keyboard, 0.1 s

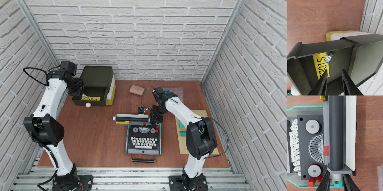R 59 788 441, -35 94 1, 4 0 100, 22. L -375 682 584, 2 90 43, 2 -43 90, 32. Camera 905, 1 78 63, 100 -1 0

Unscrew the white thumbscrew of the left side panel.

R> d20 s1 x12 L> d9 f2 s8 e7 j3
